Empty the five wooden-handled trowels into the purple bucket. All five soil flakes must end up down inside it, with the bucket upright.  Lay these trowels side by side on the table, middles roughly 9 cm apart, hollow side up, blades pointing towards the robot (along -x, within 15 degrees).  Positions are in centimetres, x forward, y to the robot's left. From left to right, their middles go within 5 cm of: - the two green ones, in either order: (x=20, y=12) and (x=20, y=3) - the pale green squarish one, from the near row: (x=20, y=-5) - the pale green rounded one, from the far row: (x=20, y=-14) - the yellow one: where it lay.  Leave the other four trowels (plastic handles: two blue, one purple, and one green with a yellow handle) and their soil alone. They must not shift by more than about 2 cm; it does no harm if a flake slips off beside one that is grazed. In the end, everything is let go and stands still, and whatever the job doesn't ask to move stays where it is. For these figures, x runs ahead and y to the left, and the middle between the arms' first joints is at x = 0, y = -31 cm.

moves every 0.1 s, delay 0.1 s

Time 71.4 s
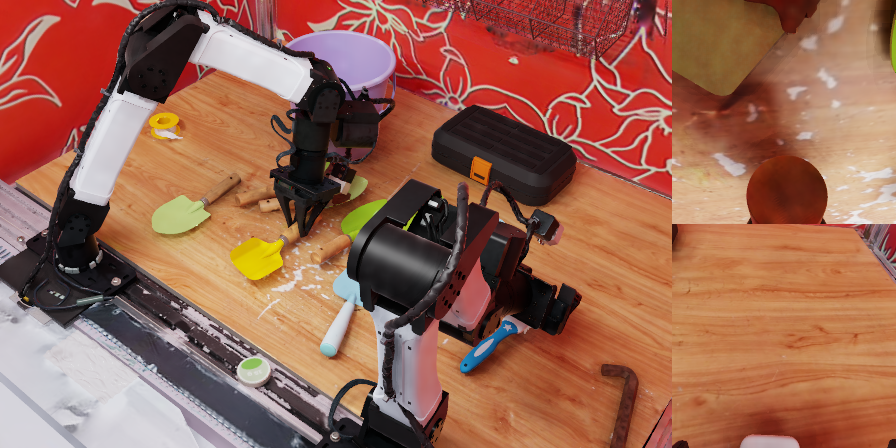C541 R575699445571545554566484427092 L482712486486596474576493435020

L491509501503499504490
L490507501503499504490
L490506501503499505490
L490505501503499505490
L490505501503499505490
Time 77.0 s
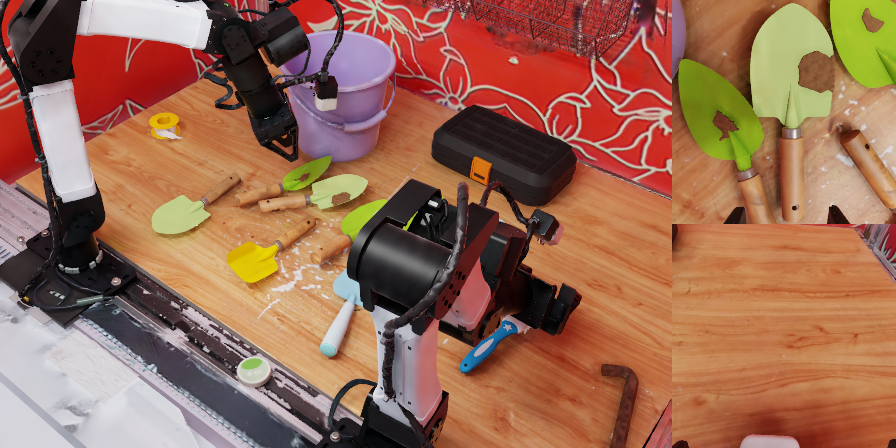C541 R575699445571545554566484427092 L480687509535593508524499403040

hold
hold
L500510498
L499519498
L499533497500499501500
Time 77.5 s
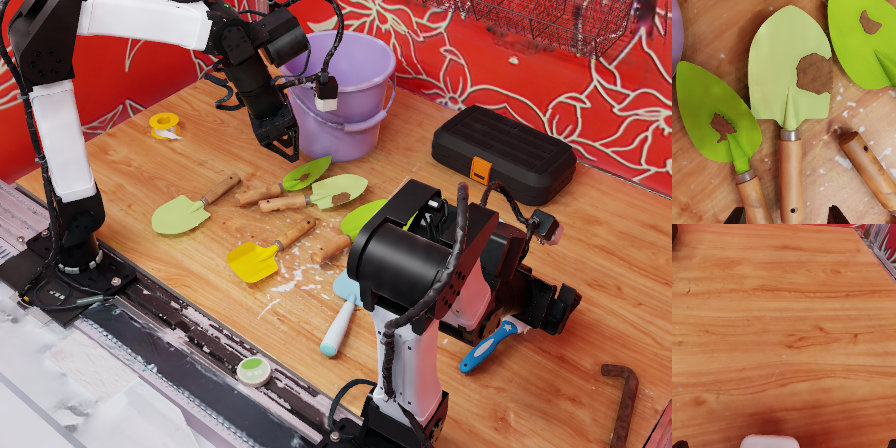C541 R575699445571545554566484427092 L479689508535594507524499403040

L500539496500498500500
L504528498
L506528500501498498500
L508528501502498498500
L506533500
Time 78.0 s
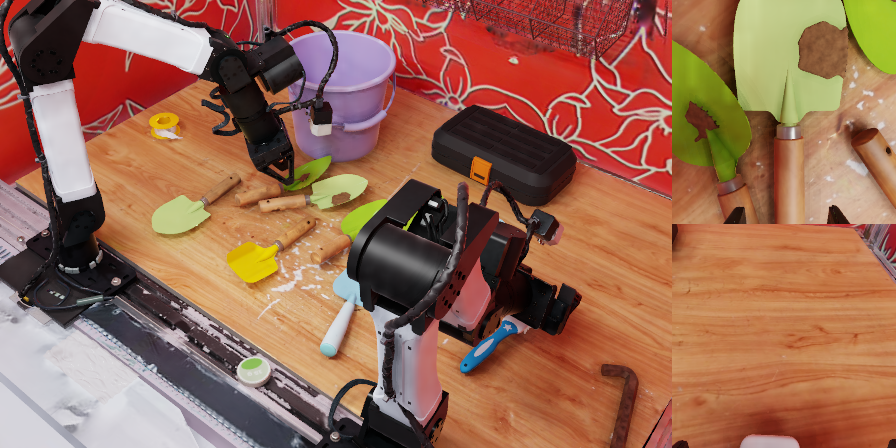C541 R575699445571545554566484427092 L478700508536593508525498403040

L504526500
L505520501
L505517502
L503520501
L501521500
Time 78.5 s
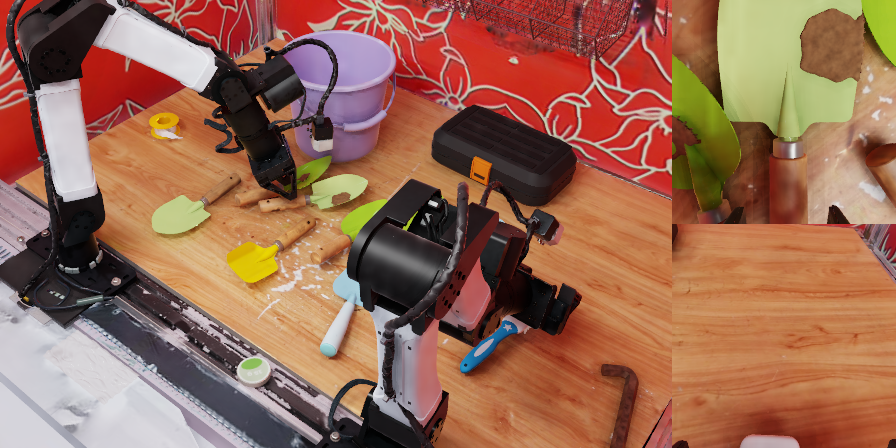C541 R575699445571545554566484427092 L479707507537593508525498403040

L501519500
L501517500
L501517500
L500517499
L499515499500499503500
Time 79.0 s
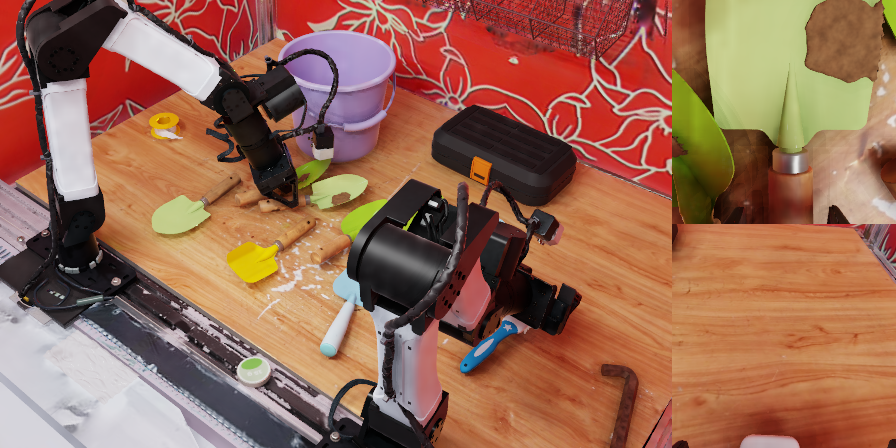C541 R575699445571545554566484427092 L479711508537593508526498403040

L499512499500499503500
L499510499
L499509499500499503500
L498510498500499503500
L498508499
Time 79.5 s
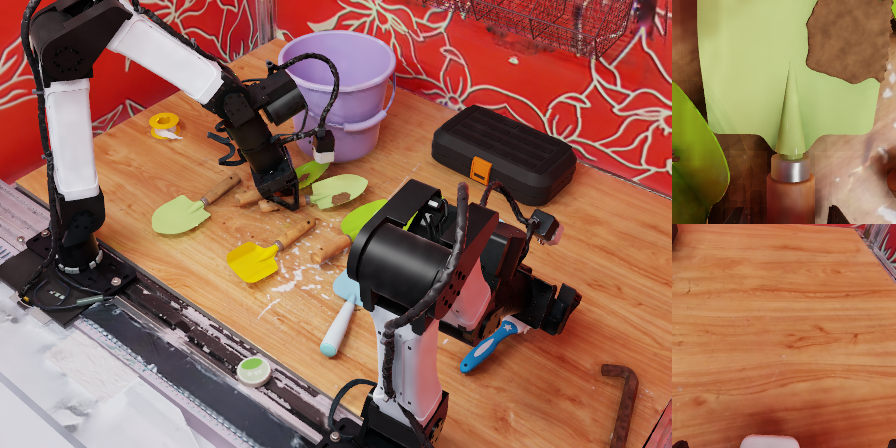C541 R575699445571545554566484427092 L479713507536593508526498403040

L499504500
hold
hold
hold
hold
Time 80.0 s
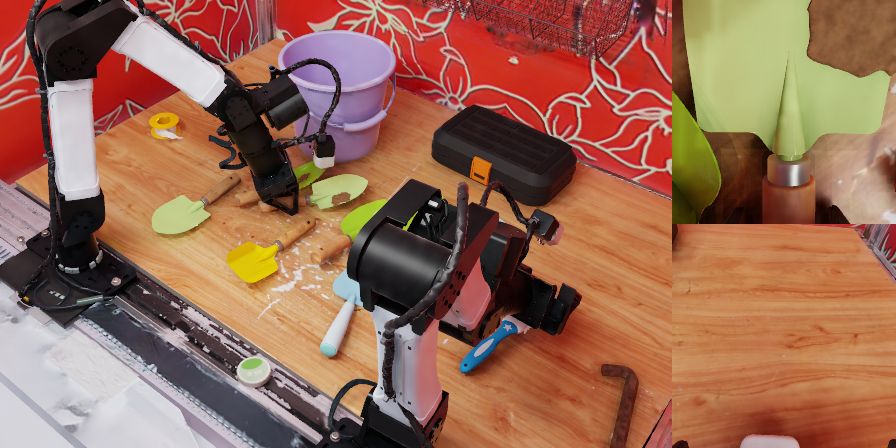C541 R575699445571545554566484427092 L479714507535593508526499404040

L500500500500500500495
L500500500500500500495
L500500500500500500492
L500500500500500500492
L500500500500500500492
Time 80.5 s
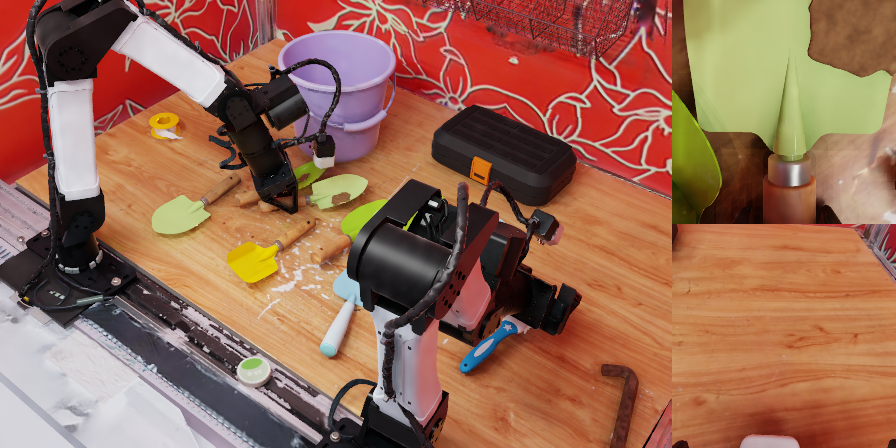C541 R575699445571545554566484427092 L479714507535593508526499404029

L500500500500500500492
L500500500500500500492
L500500500500500500492
L500500500500500500492
L500500500500500500495
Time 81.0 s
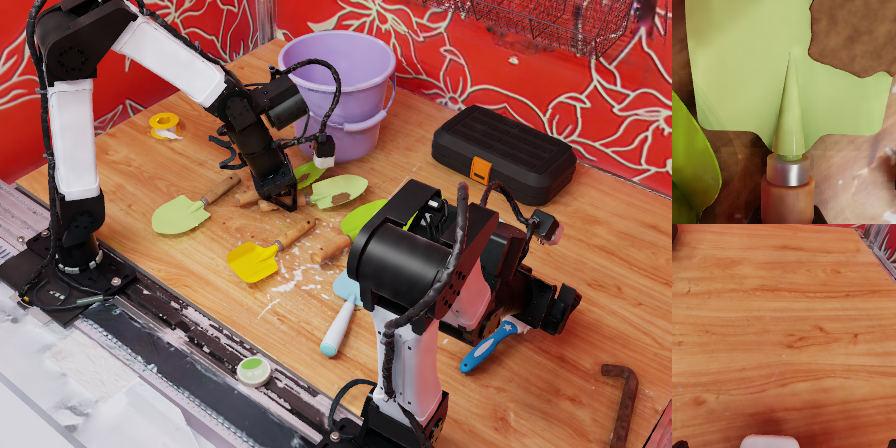C541 R575699445571545554566484427092 L479714507535593508526499404022

L500500500500500500495
L500500500500500500506
hold
hold
hold
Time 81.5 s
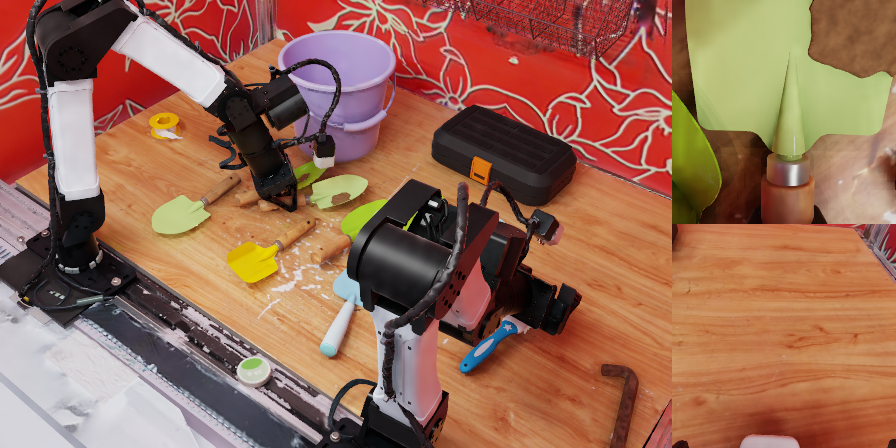C541 R575699445571545554566484427092 L479714507535593508526499404022

L504497497500500500490
L507493494
L509481493
L510469494
L510454496498496499490
L508442495496493498490
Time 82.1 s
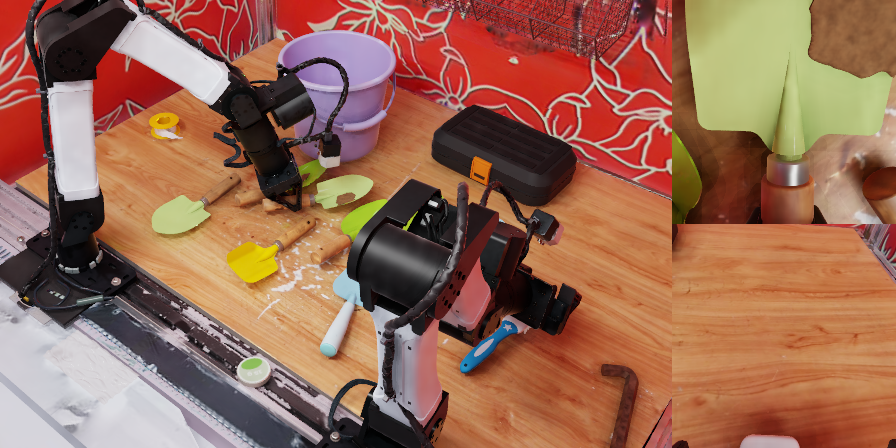C541 R575699445571545554566484427092 L482709505533594508526498404021

L506430494494489498490
L504422492492486498490
L503423494489482499490
L500427496486479500490
L498438500484477501490
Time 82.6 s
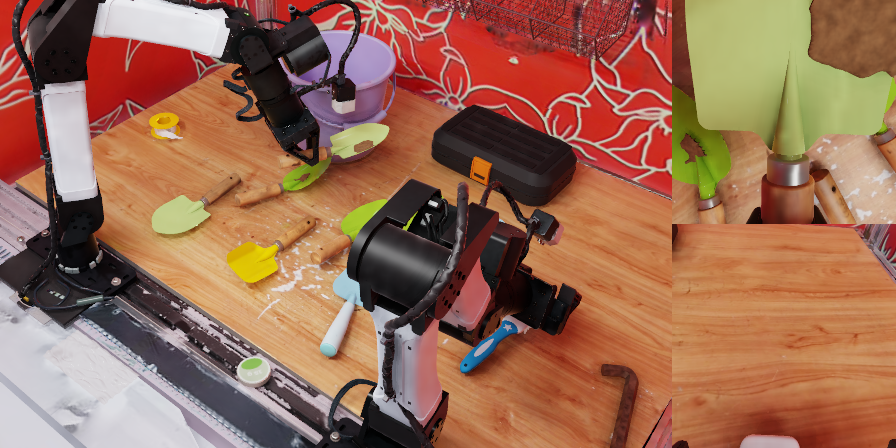C541 R575699445571545554566484427092 L489681506538592508542491410021

L497450502482477502490
L496466508481476504490
L495474512481475504490
L496478514481475502490
L498479516482476500490
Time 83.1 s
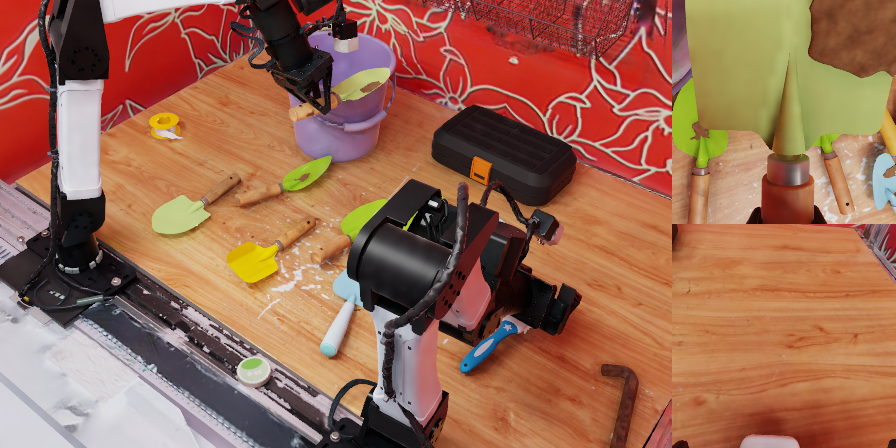C541 R575699445571545554566484427092 L492665511538593503566476429021

L499483518482476499490
L501485520482477498490
L501490521482477498490
L502491521482477497490
L502492521482477496490
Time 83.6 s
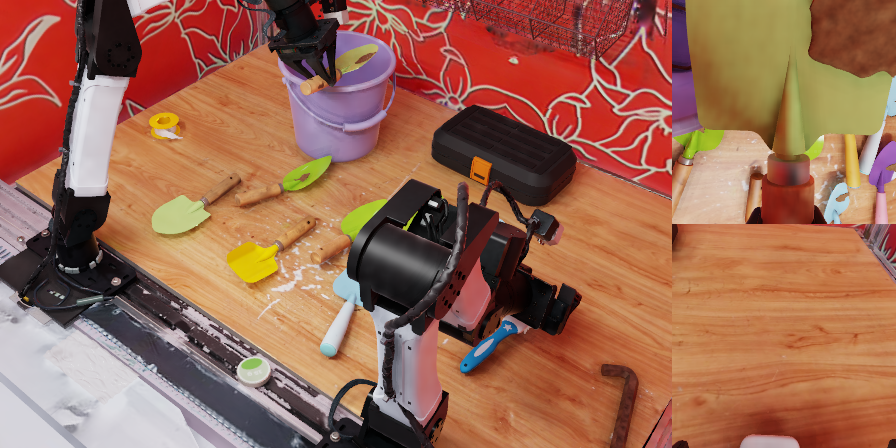C541 R575699445571545554566484427092 L494661522540592499583463458021

L503492520482478495490
L504492519481479494490
L504492518481479493490
L504492517480480492490
L505492515480480491490
